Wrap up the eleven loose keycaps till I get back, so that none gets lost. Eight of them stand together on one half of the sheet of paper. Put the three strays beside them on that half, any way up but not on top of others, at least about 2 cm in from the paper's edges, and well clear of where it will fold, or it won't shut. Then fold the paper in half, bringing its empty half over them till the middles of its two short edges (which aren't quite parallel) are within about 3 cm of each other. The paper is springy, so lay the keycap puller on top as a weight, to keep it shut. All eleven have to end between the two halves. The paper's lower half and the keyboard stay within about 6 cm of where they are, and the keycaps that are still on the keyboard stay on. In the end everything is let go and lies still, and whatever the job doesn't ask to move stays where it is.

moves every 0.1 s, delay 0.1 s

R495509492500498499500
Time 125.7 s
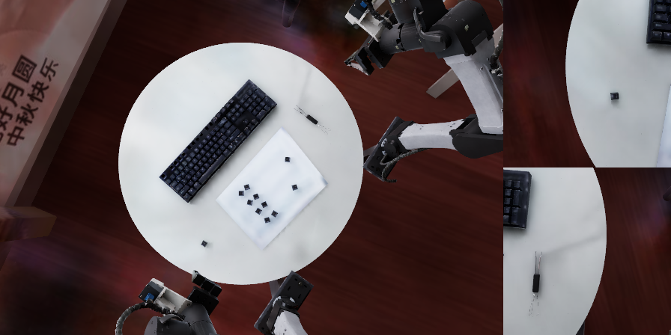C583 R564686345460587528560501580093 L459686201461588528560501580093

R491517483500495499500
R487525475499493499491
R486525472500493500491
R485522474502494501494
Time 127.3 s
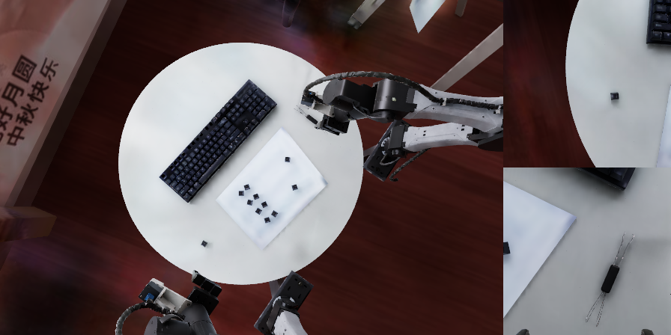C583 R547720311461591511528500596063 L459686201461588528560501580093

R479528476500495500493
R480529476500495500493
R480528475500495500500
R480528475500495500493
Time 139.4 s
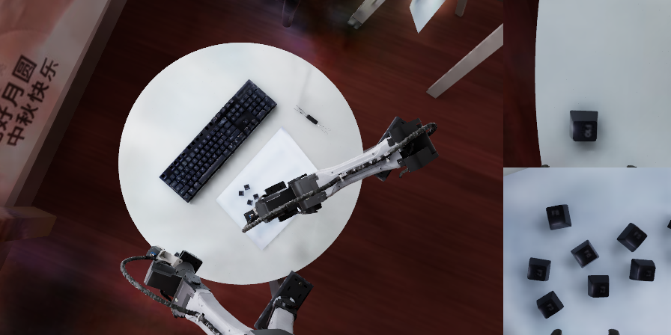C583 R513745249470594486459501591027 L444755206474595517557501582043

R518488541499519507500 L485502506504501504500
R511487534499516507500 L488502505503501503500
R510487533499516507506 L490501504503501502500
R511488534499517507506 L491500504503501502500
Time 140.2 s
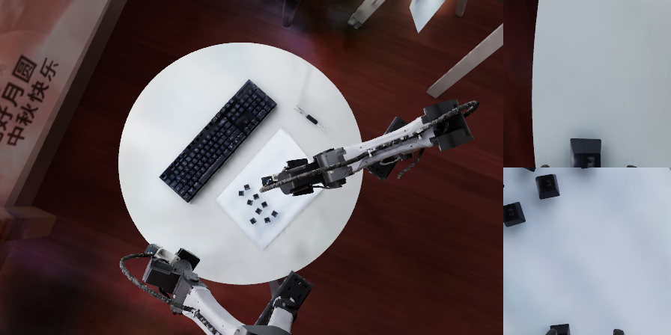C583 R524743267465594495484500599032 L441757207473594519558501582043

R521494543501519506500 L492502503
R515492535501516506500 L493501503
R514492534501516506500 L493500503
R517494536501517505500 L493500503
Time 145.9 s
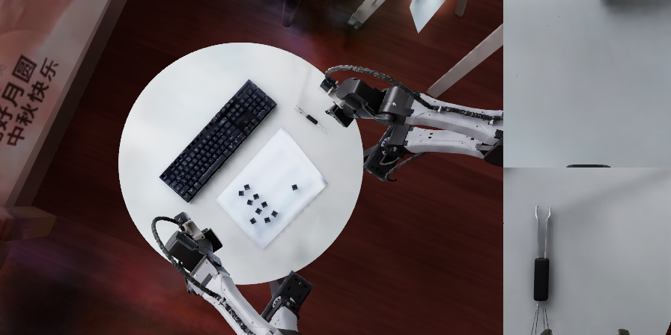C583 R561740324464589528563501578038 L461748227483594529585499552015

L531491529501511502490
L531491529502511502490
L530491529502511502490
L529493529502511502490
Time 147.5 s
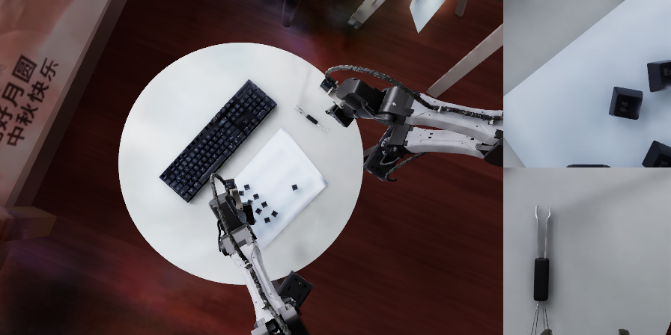C583 R561740324464589528563501578038 L486755247496594533599498517015

L499505507502502502490
L499506506
L498506506
L498503506
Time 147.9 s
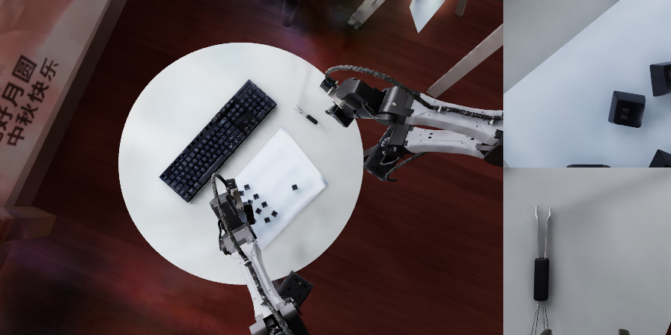C583 R561740324464589528563501578038 L486757247496594534599498516015

L497500506
L498498505
L498498505
L498498504501501501514
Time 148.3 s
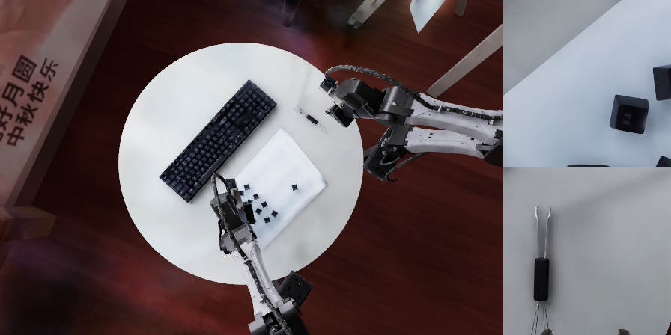C583 R561740324464589528563501578038 L486758248496594534599499516015

L498498504501501501512
L498499504501501501510
L499499504
L499498503
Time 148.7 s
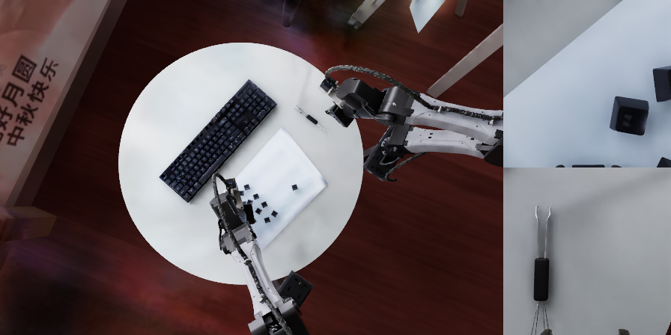C583 R561740324464589528563501578038 L486758248496594534599499515027

L499498503
L499498502
L499498502
L499498502
L499498502
L499498502
L499499501
hold
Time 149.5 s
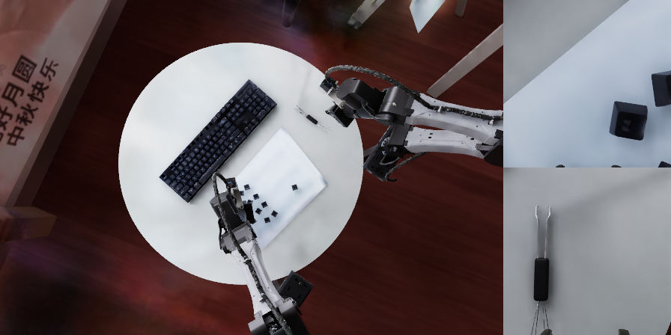C583 R561740324464589528563501578038 L486758249495594535599499515027

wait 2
L500491500
L500482500
L500471499
L501463497
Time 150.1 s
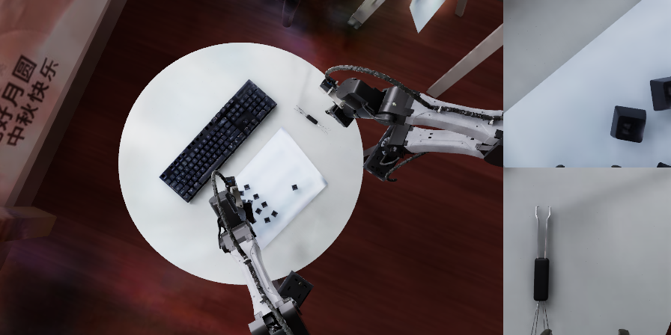C583 R561740324464589528563501578038 L485756250495593535599499515027

L518460498499499500500
L534462499499497500500
L547478498498496499506
L547491496497494498506
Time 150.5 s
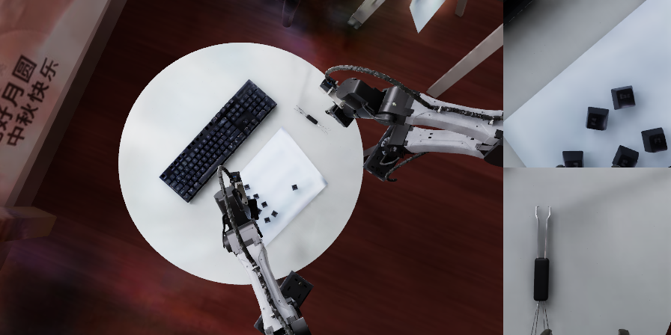C583 R561740324464589528563501578038 L491745253495593537599500512027

L541500496497491499500
L526504493497491499500
L526506492498490500500
L528505494498490500500
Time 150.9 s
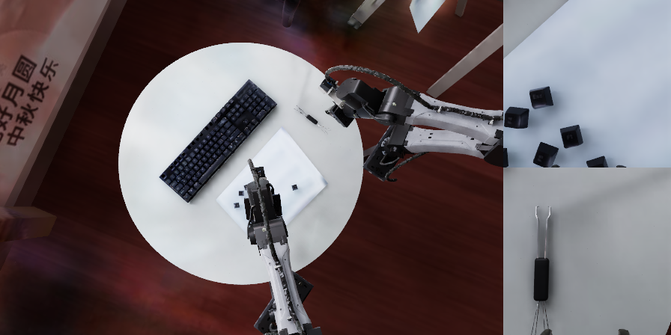C583 R561740324464589528563501578038 L506744255497593536599499512032

L535505497499491501500
L527503498500492500500
L524504498500491501507
L522506498500490501507
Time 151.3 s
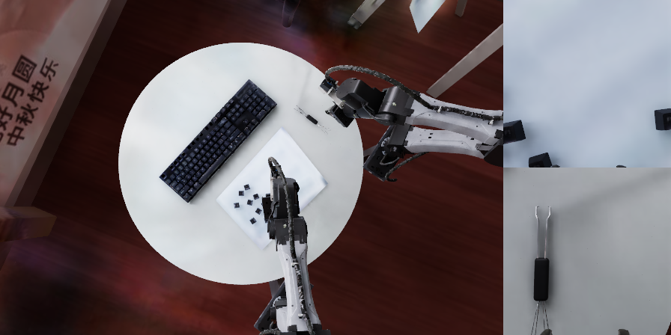C583 R561740324464589528563501578038 L518745256496594535599499515033

L524508499499491501500
L525509500499493501500
L512507499499492501500
L507504501500492502500
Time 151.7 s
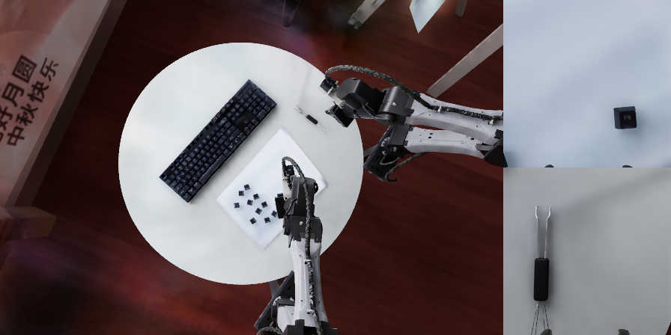C583 R561740324464589528563501578038 L528747256495594534598499518038

L506501502501493502500
L507501503501494502500
L507501502501495501500
L504500502501495501500
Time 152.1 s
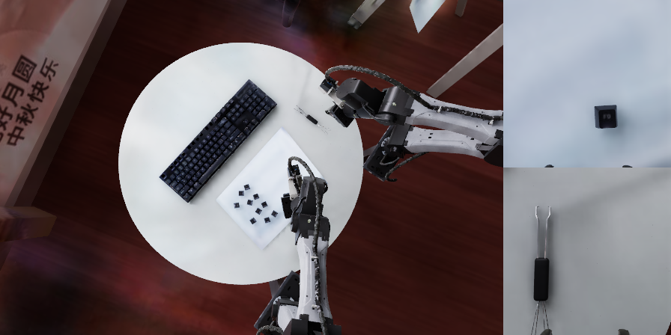C583 R561740324464589528563501578038 L532748256493594533598499521038

L503500502501495501500
L504500503501496502500
L504500503501496502500
L502500502500496502500
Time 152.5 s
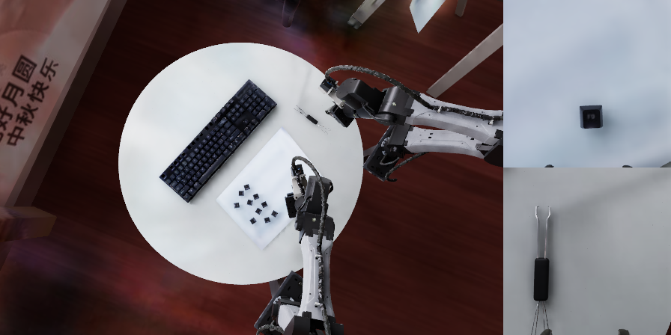C583 R561740324464589528563501578038 L534748256493594534598499522038

L498500501500496502500
L496499500500496502500
L495500498500497502500
L495500498500497502500
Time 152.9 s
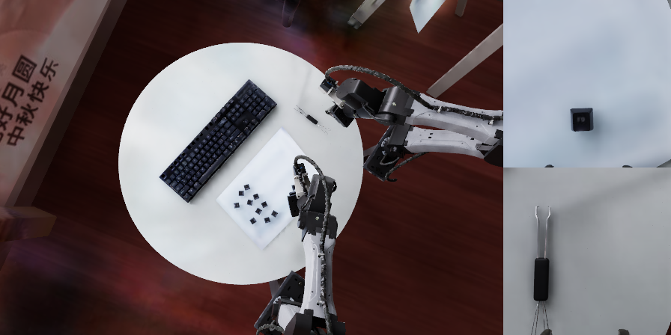C583 R561740324464589528563501578038 L536748257493594534597499523038

L495500498500497502500
L496500498
L497500498
L498501498
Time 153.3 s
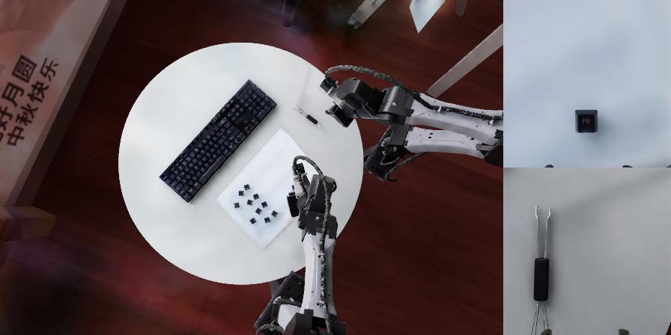C583 R561740324464589528563501578038 L535748258491594534597500525038

L499501498
L499501498
L500501498
L500501498
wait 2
L499508502
L499515506
L499517507
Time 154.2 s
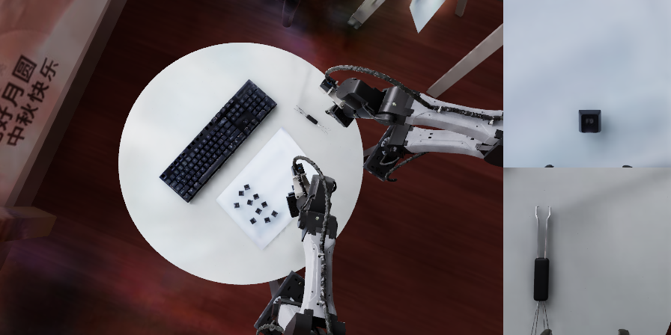C583 R561740324464589528563501578038 L534748258490593534597501526038

L499519507
L499517507
L499514508
L499513508
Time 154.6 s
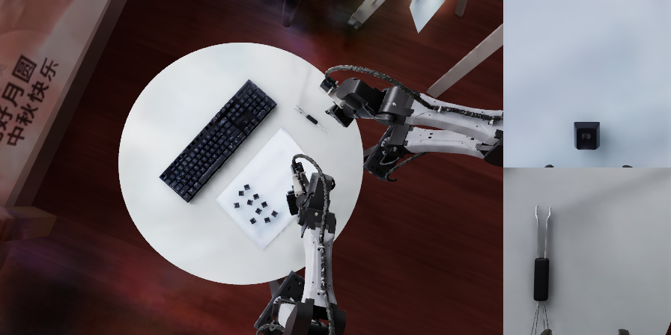C583 R561740324464589528563501578038 L535753259490594533597501526038

L499512507
L498512506
L497513506
L497512505
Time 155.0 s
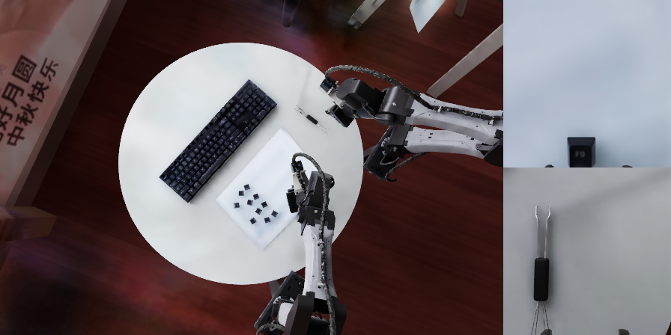C583 R561740324464589528563501578038 L535755260490594534597501526038

L497509504
L498507503
L498505502500502500488
L498505501500502500488
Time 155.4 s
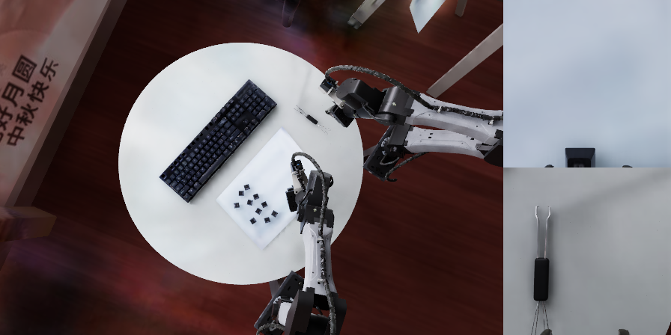C583 R561740324464589528563501578038 L535757261490593534597501526038

L498506501499501500493
L498506501
L498505501
L499502501
